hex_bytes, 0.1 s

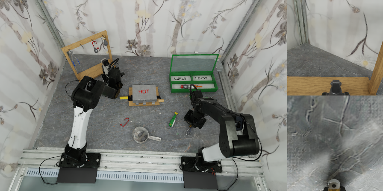R 284 883 348, 0 100 -2, 79 -2 -61, 11. L -239 799 707, -54 4 84, 84 -4 54, 18. Camera 903, 1 85 53, 100 -1 0

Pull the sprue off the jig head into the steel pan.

8007FF7F5806806897FFF7F97DE7387787AC850FFF
